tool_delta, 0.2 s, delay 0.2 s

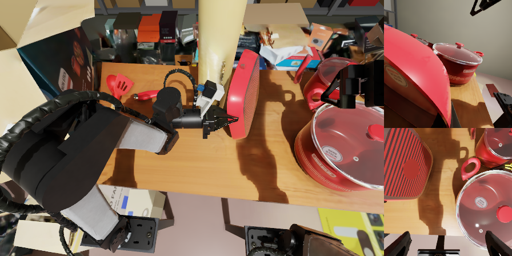R 294 254 198, 3 89 45, 100 -1 -5, 93. L 103 395 244, 100 1 0, 0 -24 -97, 4. Camera 563, -3 88 48, 100 4 0

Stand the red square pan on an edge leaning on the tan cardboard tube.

R500500500 L502499497500501503496
